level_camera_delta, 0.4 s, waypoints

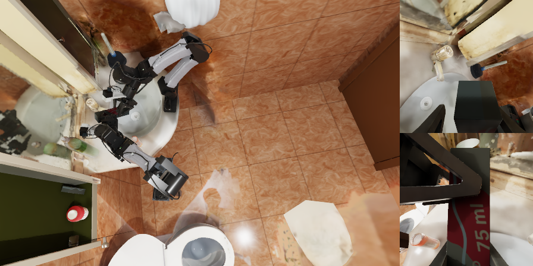R -386 899 446, -54 48 -69, -71 18 68, 35. L -430 870 403, -53 31 79, 25 -83 49, 58. Camera 1058, 0 94 35, 100 0 0

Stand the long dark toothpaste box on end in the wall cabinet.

R499499501500501500489 L496492502501497502475
